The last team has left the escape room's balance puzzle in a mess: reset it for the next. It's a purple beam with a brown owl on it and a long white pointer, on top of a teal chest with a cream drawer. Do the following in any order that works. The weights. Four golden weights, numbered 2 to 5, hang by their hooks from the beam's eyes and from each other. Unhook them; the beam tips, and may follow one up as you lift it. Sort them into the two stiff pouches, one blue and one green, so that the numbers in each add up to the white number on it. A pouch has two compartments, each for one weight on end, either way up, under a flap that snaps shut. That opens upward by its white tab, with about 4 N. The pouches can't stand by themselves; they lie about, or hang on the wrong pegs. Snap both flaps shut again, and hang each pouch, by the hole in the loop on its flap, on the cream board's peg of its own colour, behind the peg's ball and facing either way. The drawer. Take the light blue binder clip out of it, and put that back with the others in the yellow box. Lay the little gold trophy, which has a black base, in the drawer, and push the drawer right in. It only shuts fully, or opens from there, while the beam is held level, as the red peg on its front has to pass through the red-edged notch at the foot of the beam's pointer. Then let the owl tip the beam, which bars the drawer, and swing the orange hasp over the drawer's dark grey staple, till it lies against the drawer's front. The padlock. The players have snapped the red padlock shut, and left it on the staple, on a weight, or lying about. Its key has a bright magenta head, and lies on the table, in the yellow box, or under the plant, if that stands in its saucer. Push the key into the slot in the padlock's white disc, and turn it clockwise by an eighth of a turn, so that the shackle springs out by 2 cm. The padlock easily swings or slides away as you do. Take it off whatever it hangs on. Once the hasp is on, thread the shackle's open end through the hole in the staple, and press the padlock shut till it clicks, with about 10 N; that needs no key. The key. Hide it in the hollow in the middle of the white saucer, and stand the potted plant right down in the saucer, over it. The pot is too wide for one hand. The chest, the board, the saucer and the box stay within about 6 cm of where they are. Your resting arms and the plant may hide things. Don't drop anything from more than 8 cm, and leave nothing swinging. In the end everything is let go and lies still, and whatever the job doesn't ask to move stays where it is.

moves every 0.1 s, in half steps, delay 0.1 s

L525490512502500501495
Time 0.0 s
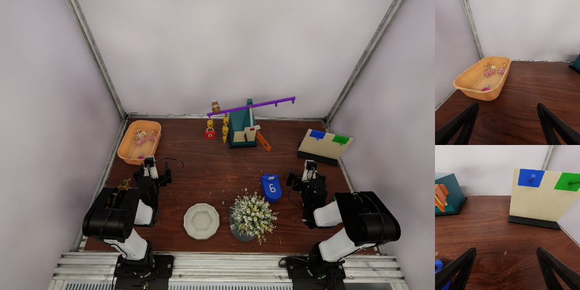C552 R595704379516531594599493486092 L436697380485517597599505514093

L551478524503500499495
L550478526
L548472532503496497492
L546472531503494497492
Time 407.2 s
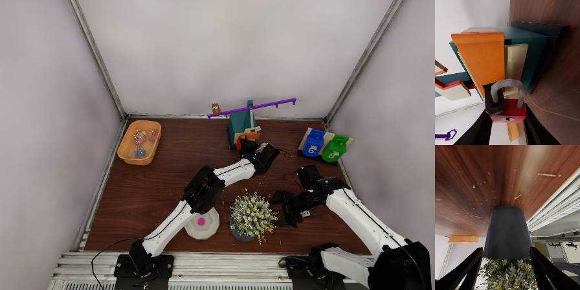C552 R549696325435575493508498400071 L529704413466530589503595469044

L502496501
L502496501
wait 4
L498500499
L494498498
L491498496
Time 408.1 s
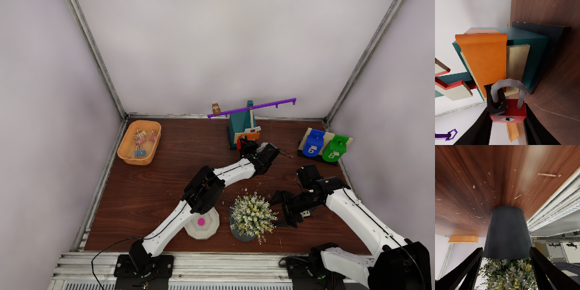C552 R549696325435575494508498400071 L530703414466529589503595470044

L487500495
L484498496
L484486498
L484476498
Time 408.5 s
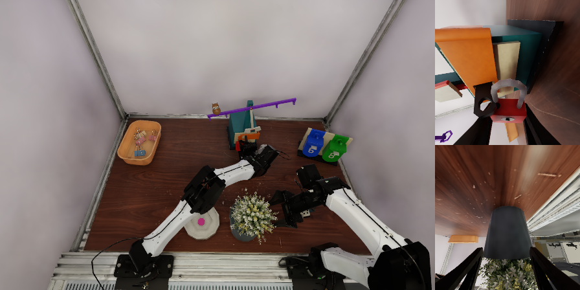C552 R549695325435575494508498400071 L528706413465530589502595469044

L482470497
L486462499
L492458499504500495490
L496458499504500495490
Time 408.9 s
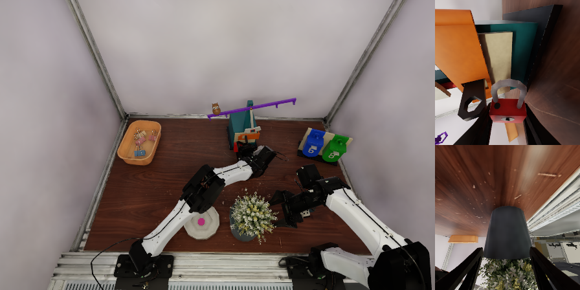C552 R549695325435575494508498400071 L526708413465530589501595468044

L497464497
L497464497
L497464497
L497468497
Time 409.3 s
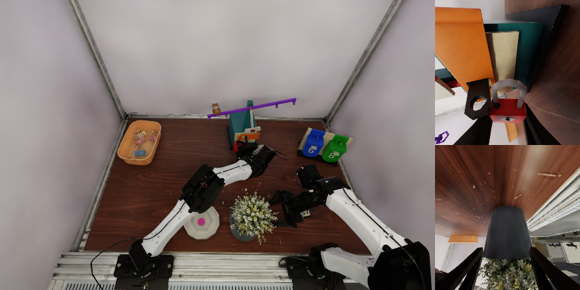C552 R549695325435575494508498400071 L526707413465531589502595468044

L498472499
L498474499506500496490
L499474502506498496490
L501474503509498495490
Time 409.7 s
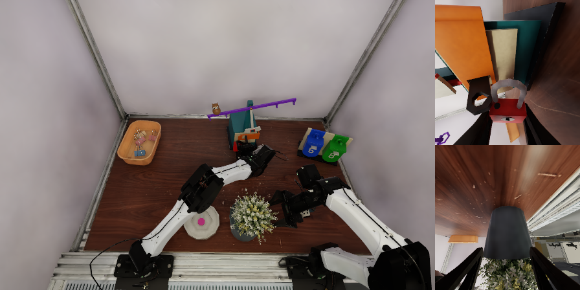C552 R549695325435575494508498400071 L525706412466532588500594466044

L502476505509498495490
L502476505509498495490
L507490505509496495490
L511500504509496493490
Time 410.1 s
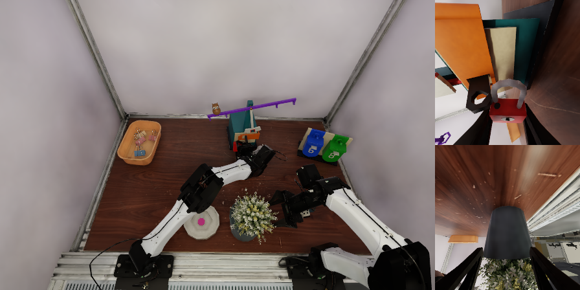C552 R549695325435575494508498400071 L525706412466532588500594466044

L513502505509496493490
L519504506509496493490
L525504508509496493490
L524504510509496493490
L522498511510496491490
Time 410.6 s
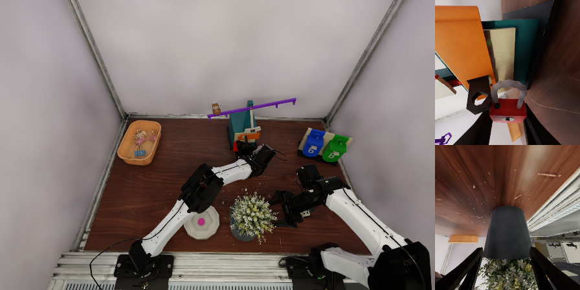C552 R549695325435575494508498400071 L526706413466532588499594465044

L518490509510496491490
L516484509511496489490
L516478509513496490490
L518480509513496488490
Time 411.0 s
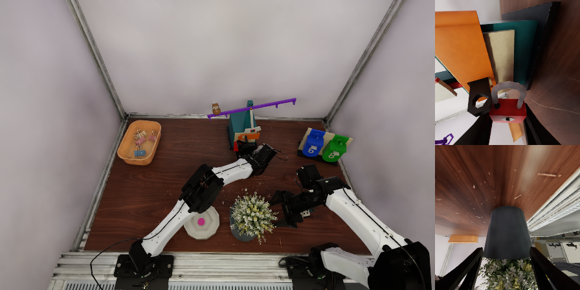C552 R549695325435575494508498400071 L526706413465533588497593464044

L518480509513496488490
L518480509514496486490
L518480509514496486490
L518480509514496486490
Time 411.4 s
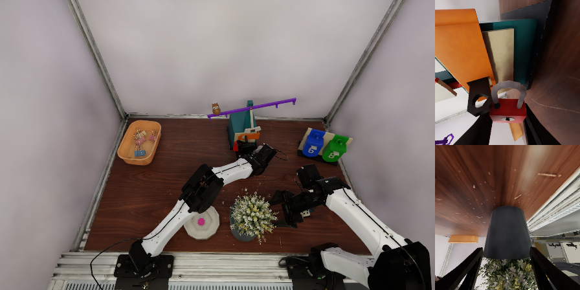C552 R549695325435575494508498400071 L526706413465533588497593464044

L518480509514496486490
L518480509514496486490
L514480508514496486490
L510480508513496490490
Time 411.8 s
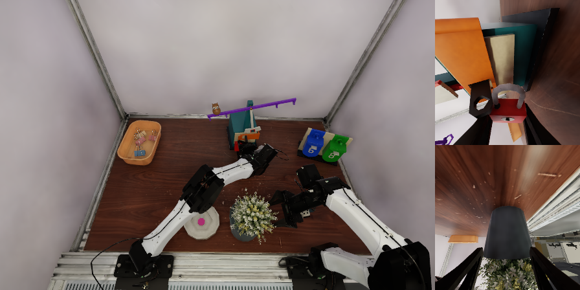C552 R549695325435575494508498400071 L527706413466533588498593464044

L507480505512496492490
L507480505511496494490
L505480504509498495490
L506478502508498497490
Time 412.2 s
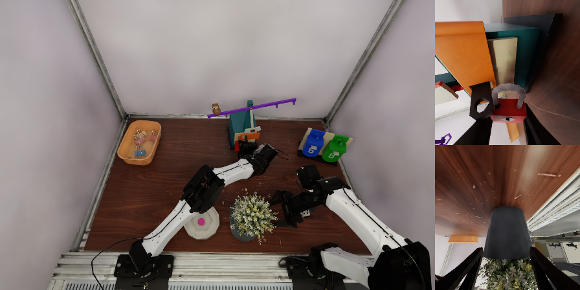C552 R549695325435575494508498400071 L527706413465532588501594466044

L504480501506498496490
L504480501506498496490
L503480503506498496490
L504480501506500496490
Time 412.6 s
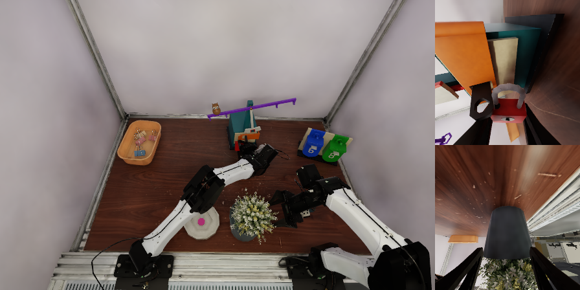C552 R549695325435575494508498400071 L528706413465531588501594467044

L506488502506500496490
L506494502506500496490
L506498502506500496490
L507504503504500495490
L507510503
L508516501
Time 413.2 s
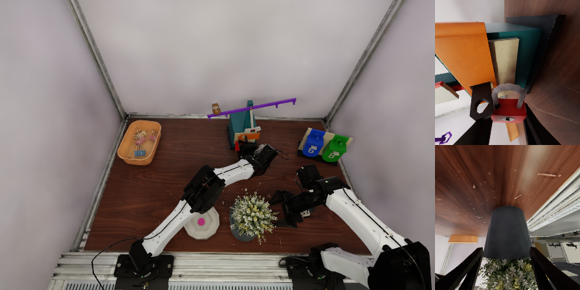C552 R549695325435575494508498400071 L528707414465530589501595468044

L506516500
L504516500
L504514500
L504516500
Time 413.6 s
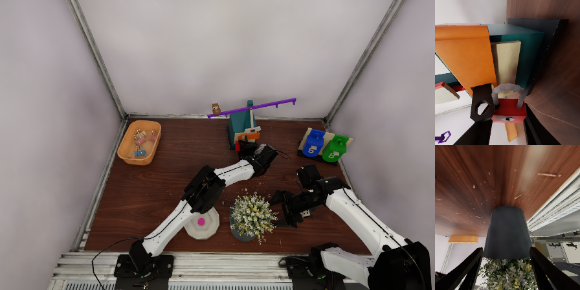C552 R549695325435575494508498400071 L528707414465529589503595470044

L503514499
L503514499
L503514499
L503514499
L503514499
L503514499
L503514499
L501528496491504505490
L500540494487506510490
L497554490481508514490
L496566488476510516490
L496568488476510518490
L496568488476510516490
L496568488476510516490
L496568488476510516490
L496568488476510516490
L496568488476510516490
L496566488476510516490
L496566488476510516490
L496564488476510516490
L496564488476510516490
L496564488476510516490
L496564488476510516490
L496564488476510516490
L496564488476510516490
L496564488476510516490
L496564488476510516490
L496564488476510516490
L499542493476510516490
L503518499476510516490
L503520499477510515490
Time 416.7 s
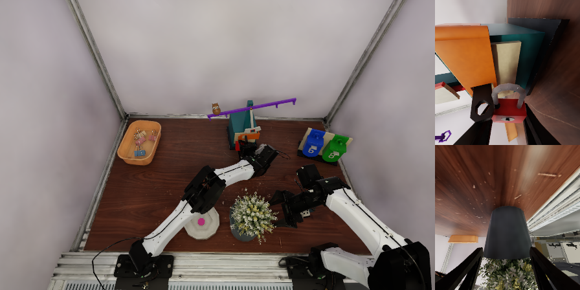C552 R549695325435575494508498400071 L528707414464529589502595470044

L503522499480508512490
L499522497484508507490
L501522498485508505490
L501524498485508505490
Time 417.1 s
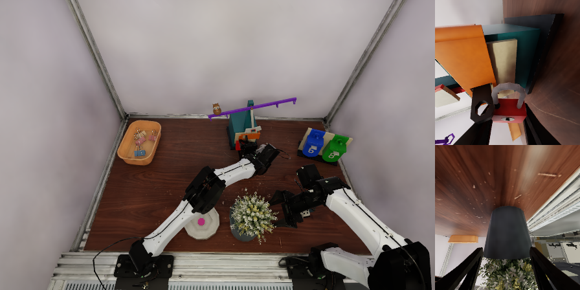C552 R549695325435575494508498400071 L528706414464531588498594467044

L499524497485508505490
L499524497485508505490
L501524498485508505490
L499532497485508505490
L499540497485508505490
L497544497485508505490
L497544497485508505490
L497544497485508505490
L497544497485508505490
L497544497485508505490
L497544497485508505490
L497544497485508505490
L497544497485508505490
L497544497485508505490
L497544497485508505490
L497544497485506505490
L497544497485506505490
L497544497485506505490
L497544497485506505490
L497544497485506505490
L497538497485506505490
L497532497485508505490
L497524497485508505490
L497520497485506505490
L497520497485506505490
L497520497485506505490
L497520497488506504490
L497520497488506504490
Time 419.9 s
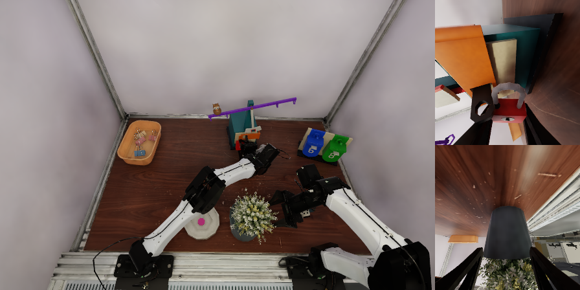C552 R549695325435575494508498400071 L529706414464531588498594466044

L497520497488506504490
L497520497488506504490
L497520497488506504490
L497520497488506504490
L496540494488508504490
L495558491486508503490
L494570489486508503490
L493574486481510505490
L493574486477512508490
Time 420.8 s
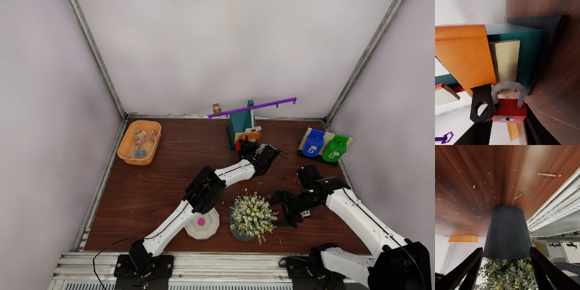C552 R549695325435575494508498400071 L529706415463528589501596470044

L491572486474512511490
L491572484471514514490
L491572484471514514490
L491570484471514514490
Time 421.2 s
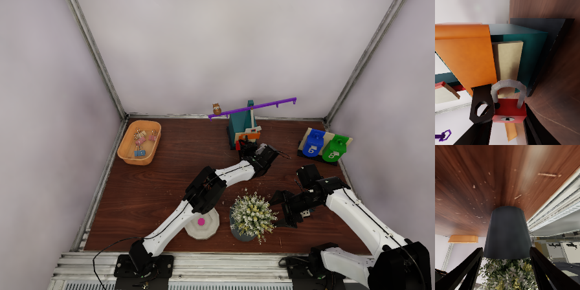C552 R549695325435575494508498400071 L529707415463526589503596473044

L491570484470514516490
L491570484470514516490
L491570484470514516490
L491572484470514516490
L491570484470514516490
L491570484470514516490
L490570483470514516490
L491566486471514514490
L493562486473512513490
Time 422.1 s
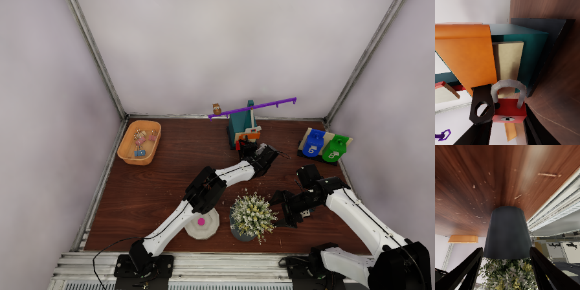C552 R549695325435575494508498400071 L529707415463526589504596474044

L493556486476512512490
L494552487477512510490
L494548489479510509490
L496542490480510507490
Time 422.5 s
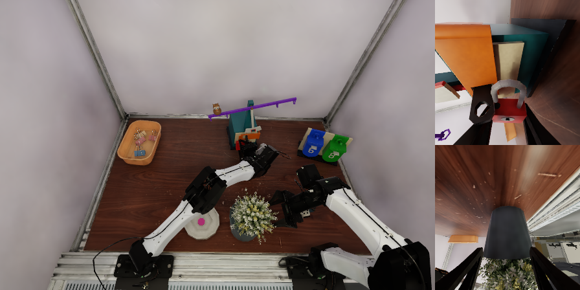C552 R549695325435575494508498400071 L529707415463526589504596474044

L497538490483510506490
L497534490483510504490
L499530493487508501490
L499524493489508500490
L499524493488508502490
L499524493488508502490
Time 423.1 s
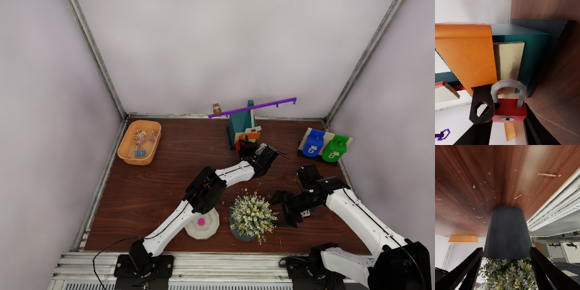C552 R549695325435575494508498400071 L529707415463525589505597475044

L499524493486508503490
L499524493486508503490
L499524493486508503490
L499524493486508503490
L499524493486508503490
L499524493486508503490
L496548494486508503490
L495570496486508503490
L495570496486508503490
L495568496485510505490
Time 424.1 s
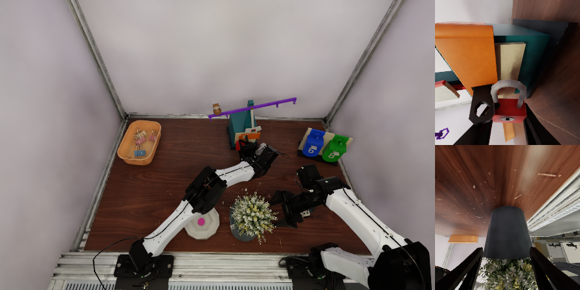C552 R549695325435575494508498400071 L529707415463525590506597476044

L493568495483510506490
L493566495482510508490
L494566493478510511490
L492566493478510511490
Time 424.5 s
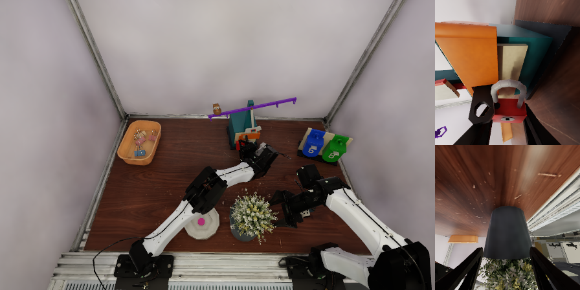C552 R549695325435575494508498400071 L529707415463523590509597478044

L495562481478510511490
L497558469478510511490
L500556457478510511490
L501550444477510515490
L496546440473510519490
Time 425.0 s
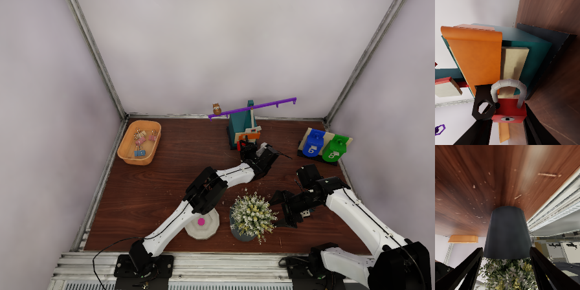C552 R549695325435575494508498400071 L531707414465523591513597481044

L485546447472508521490
L485538455471508523490
L486534460471510525490
L486528464473510526490
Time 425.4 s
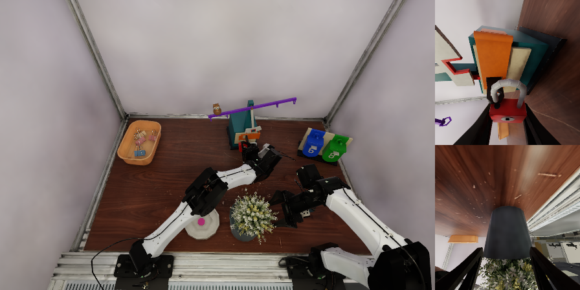C552 R549695325435575494508498400071 L532704411465523591515597481044

L485524468473510526490
L486522471473510524490
L485524473471510525490
L482536480470510527490
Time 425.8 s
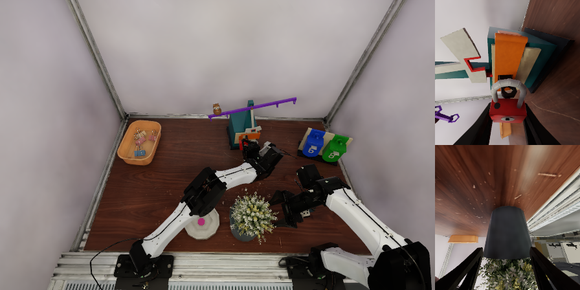C552 R549695325435575494508498400071 L532698410466522591515597482044

L472550489469508529490
L465560497468506530490
L462564498468506530490
L465562495468506530490
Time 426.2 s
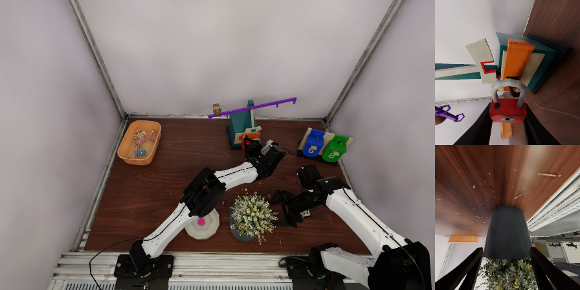C552 R549695325435575494508498400071 L534695409468522592517597482044

L464564494470506531490
L464564494470504531490
L464564494470504531490
L462566492471504529490
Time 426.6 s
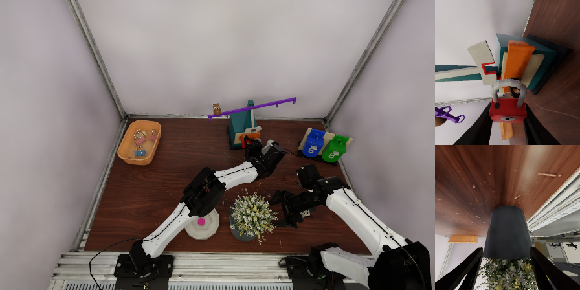C552 R549695325435575494508498400071 L534695410469522592516597482044

L462568492470504531490
L463566490471504529490
L468558487474504526490
L480542486480502522490
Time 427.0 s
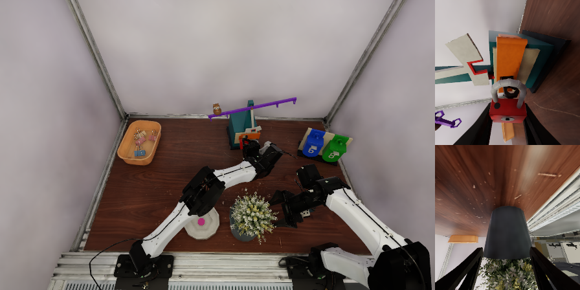C552 R549695325435575494508498400071 L532699410469526591511597476044

L482528491484500517490
L488512493491500512490
L496506494495500507490
L500502496
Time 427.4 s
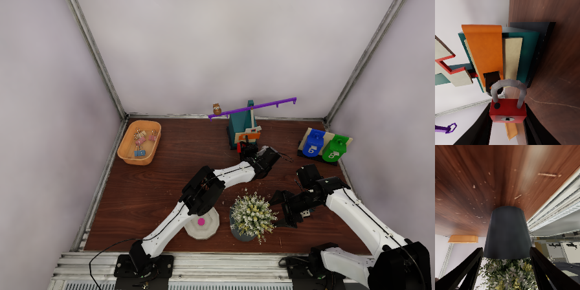C552 R549695325435575494508498400071 L529703409467530590504595469044

hold
hold
L503496499
L503496499
